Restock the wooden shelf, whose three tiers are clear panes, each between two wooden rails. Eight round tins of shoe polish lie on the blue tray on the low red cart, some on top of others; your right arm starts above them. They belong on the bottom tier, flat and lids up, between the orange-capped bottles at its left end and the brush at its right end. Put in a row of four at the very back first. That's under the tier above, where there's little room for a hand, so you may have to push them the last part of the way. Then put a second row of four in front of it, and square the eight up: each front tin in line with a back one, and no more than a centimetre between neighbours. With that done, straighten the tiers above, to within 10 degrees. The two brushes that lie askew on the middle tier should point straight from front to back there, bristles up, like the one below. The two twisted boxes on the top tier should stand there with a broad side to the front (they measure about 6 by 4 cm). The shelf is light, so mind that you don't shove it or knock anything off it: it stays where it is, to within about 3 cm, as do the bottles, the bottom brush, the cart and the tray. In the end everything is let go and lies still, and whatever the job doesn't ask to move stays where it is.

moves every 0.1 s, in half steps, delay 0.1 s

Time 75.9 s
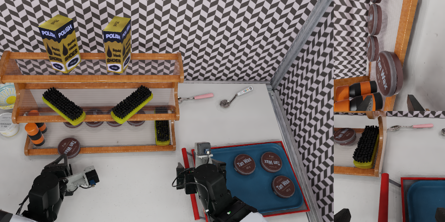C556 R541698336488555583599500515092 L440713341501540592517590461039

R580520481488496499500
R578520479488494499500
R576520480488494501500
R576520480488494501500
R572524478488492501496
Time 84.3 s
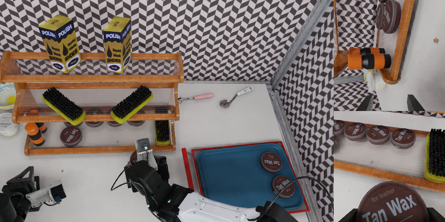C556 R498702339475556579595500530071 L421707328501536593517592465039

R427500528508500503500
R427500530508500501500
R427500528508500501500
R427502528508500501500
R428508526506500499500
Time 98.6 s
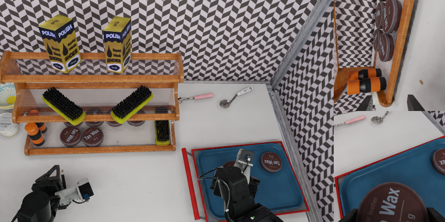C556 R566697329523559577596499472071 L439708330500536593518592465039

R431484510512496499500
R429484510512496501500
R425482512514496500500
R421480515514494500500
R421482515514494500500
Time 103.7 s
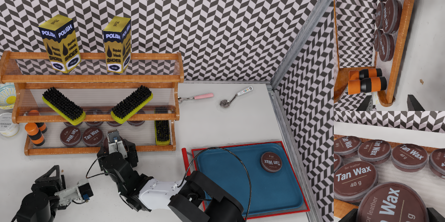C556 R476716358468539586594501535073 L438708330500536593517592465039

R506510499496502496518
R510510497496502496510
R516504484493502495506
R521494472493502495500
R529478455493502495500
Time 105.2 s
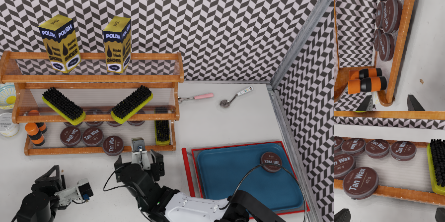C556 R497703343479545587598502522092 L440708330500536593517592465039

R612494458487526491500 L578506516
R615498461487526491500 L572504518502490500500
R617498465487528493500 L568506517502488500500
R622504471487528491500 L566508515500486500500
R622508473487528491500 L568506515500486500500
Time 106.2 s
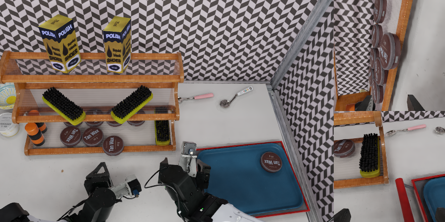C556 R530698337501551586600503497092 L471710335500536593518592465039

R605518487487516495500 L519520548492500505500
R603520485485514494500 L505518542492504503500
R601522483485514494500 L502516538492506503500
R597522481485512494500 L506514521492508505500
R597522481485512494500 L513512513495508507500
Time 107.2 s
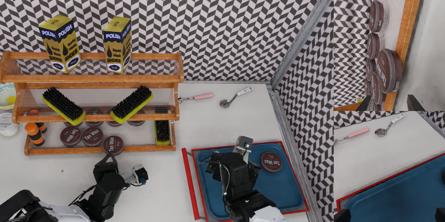C556 R568697340523555580596503471092 L475712344500539592518590461039

R582522481486508500500 L504504502
R582526479486510500500
R580526481488510499500
R572530482488510501500
R563534483490510501500
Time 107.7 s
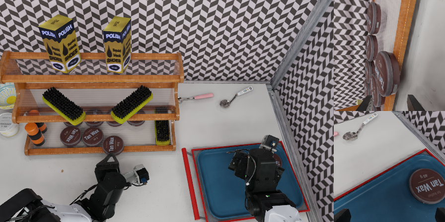C556 R588698341532559574591502459092 L476713344501540592516590461039

R549536485490508501500
R536534484492506501500
R528532483494506501500
R526530483494506501500
R522532482494506501500
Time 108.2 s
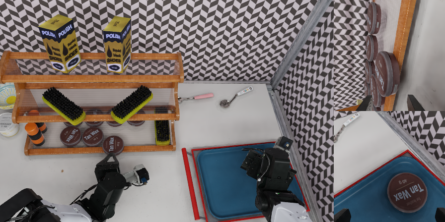C556 R598701341537560571588501453092 L476713344501540592516590461039

R520530482494506501500
R510526481494504501500
R510526481492504503500
R512528479492504503500
R516530478492506501500
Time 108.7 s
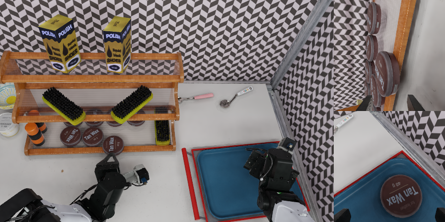C556 R601703341539560570587502450092 L476713344501540592516590461039

R514528478492504501500
R508526479492502501500
R504524477492502501500
R500524478492500501500
R500524478492500503500
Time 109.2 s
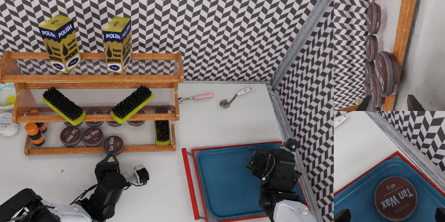C556 R603703341541559569586502449092 L476713344501540592516590461039

R500524478492500503500
R500518482494502501500
R499510488
R499504494
R500500496
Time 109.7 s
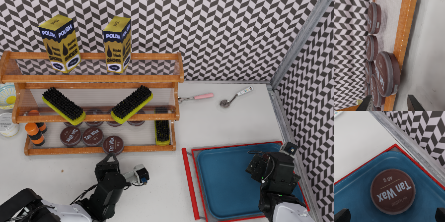C556 R603706339540562568586501449092 L476713344501540592516591461039

hold
hold
hold
hold
hold
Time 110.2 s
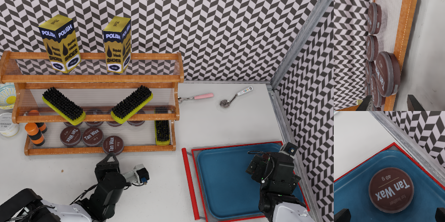C556 R604707338541562567585500448092 L476713344501540592516591461039

hold
hold
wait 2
R505514513 L499502510498506500500
R513526527 L496502523496510502500
R518538538 L494502537496510502500
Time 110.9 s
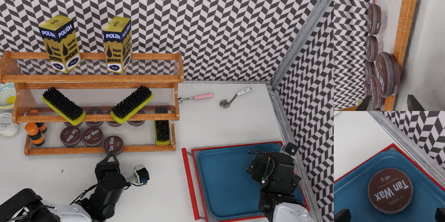C556 R604707338541562567585500447092 L476713345502540592517590460039

R521538546 L493502545496508504500
R522518550506498501500 L497506547495506507500
R518502556512496499500 L499510544493506507500
R516494555512494499500 L499514544493506507500
R513500547510494499500 L497516543493504507500
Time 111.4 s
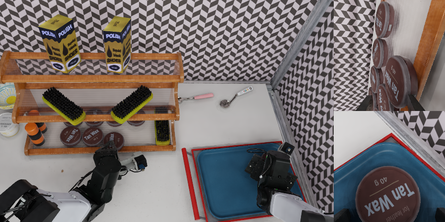C556 R607716342541565564584499446092 L475711355503539592518590461039

R512498535508494499495 L494520537493504509500
R507494529508496499495 L493520531493502509500
R505492526508496499492 L496520517493502507500
R505494524506496499492 L497520506493504507500
R504494522504496500492 L496516484495502507500
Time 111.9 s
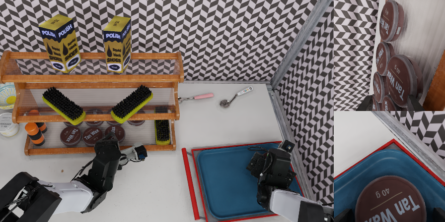C556 R608717345541564565585500447086 L474711361503539592519590461039

R504496520504496500492 L498510462495502507500
R504494518504496500492 L497506438495502507500
R501494510502498500492 L493494420497502506500
R501476506500498500492 L489472421504500502500
R498456502500498500492 L478470424506498499500
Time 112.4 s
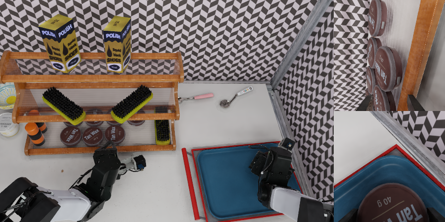C556 R608716347540563567585501448072 L474713353504542591515589458039

R486434500500494500495 L457474434508494499500
R474416497502490500495 L445476440508492499500
R455416493502484500506 L440476444510492497500
R443428490498482500500 L440474448510494497500
R424448484494478501500 L443476454510494497500
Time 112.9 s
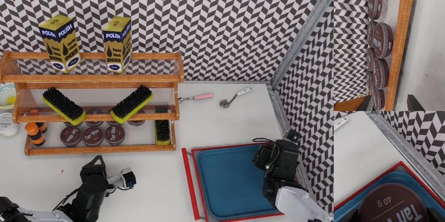C556 R605703348537560571588502452071 L466711339502541591515590459039

R417458481494478499500 L447476459510496499500
R413472477496480498500 L454478469510496499500
R413480475498484498500 L461482474508496501500
R417490473498488498500 L476486484506498501500
R422498470498492498500 L485488492
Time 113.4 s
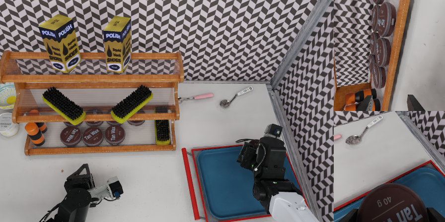C556 R590696348526561575594501466071 L459709333501538593517591463039

R426502466500494498500 L489490495
R428506464500496498500 L489492495
R430506463500498498500 L489494495
R430502467502498500500 L489494495
R432502467502498500500 L491494495
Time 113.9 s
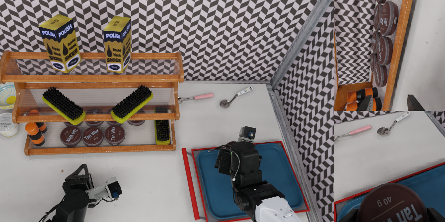C556 R571696345517560578598501478071 L458708332501537593518592464039

R434502469502498498500 L494496497
R434502469502498498500 L496498498
R435502473502498498500
R433502475502498498500
R433500479504498498500
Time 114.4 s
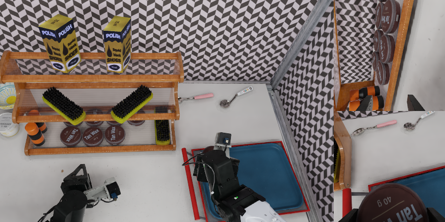C556 R552696340508560580599501489071 L457707332500536593517592465039

R430492483506498499500
R430488483506498499500
R430488485506498499500
R430490485506498499500
R430496489506496497500
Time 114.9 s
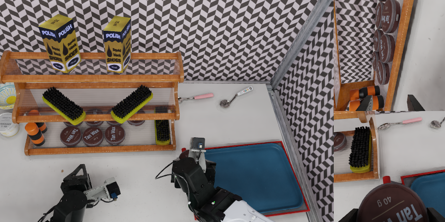C556 R536697337501559581600501498071 L457707332500536593517592465039

R429500494506494497500
R430502506508490499500
R427500516510488501500
R427500530512482503500
R422500539514476502500
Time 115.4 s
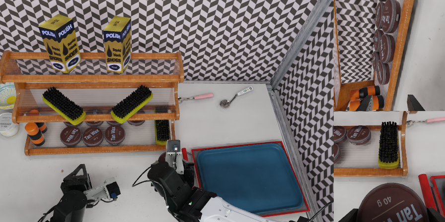C556 R520700337494558581600499508071 L457707332500536593517592465039

R421504547515472504500
R421506553513468505500
R427508554513470507500
R439506553513476507500
R448502544511480507500
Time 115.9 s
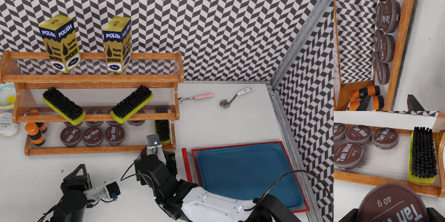C556 R507705344481556581597499524071 L457707332500536593517592465039

R457502533509484507500
R465500528509490507500
R472502523507494505500
R478502520506496503500
R484500518506496503500
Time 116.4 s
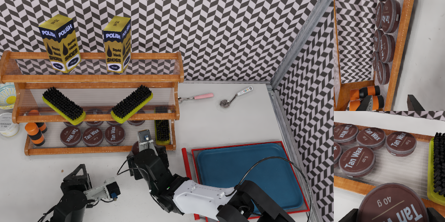C556 R500710351472553580594499533071 L457707332500536593517592465039

R489494513504498504500
R491496513504500504500
R489498513
R490504515
R493504511
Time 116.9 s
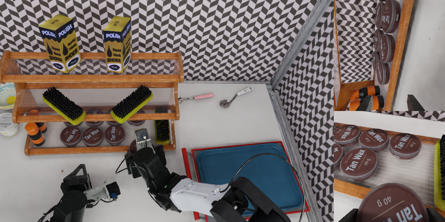C556 R498711353471552580594500534071 L457707332500536593517592465039

R495500509
R497492506
R497490506
R499492506
R499492506
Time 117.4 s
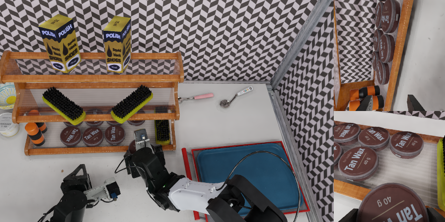C556 R497712353471552580594500534071 L457708332500536593516592465039

R499494506
R498496504
hold
hold
hold
